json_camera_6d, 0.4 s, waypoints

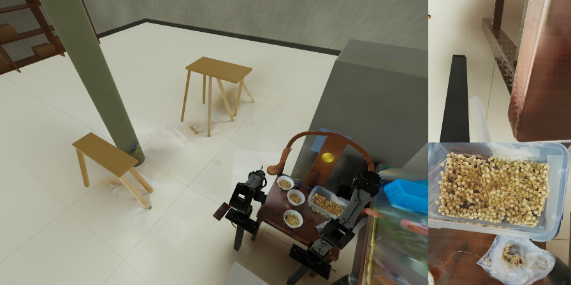R 713 295 1092, 22 41 89, 85 36 -38, 92. L 275 394 1353, 15 79 59, 89 15 -43, 86. Camera 1265, 0 -74 -67
{"right": {"position": [0.713, 0.295, 1.092], "rotation": [0.475, -0.838, 0.268, 0.853, 0.363, -0.375], "gripper": 0.092}, "left": {"position": [0.275, 0.394, 1.353], "rotation": [0.434, -0.593, 0.678, 0.888, 0.153, -0.434], "gripper": 0.086}}

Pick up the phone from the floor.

{"right": {"position": [0.713, 0.295, 1.092], "rotation": [0.475, -0.838, 0.268, 0.853, 0.363, -0.375], "gripper": 0.092}, "left": {"position": [0.175, 0.389, 1.495], "rotation": [0.560, -0.485, 0.672, 0.827, 0.285, -0.484], "gripper": 0.092}}
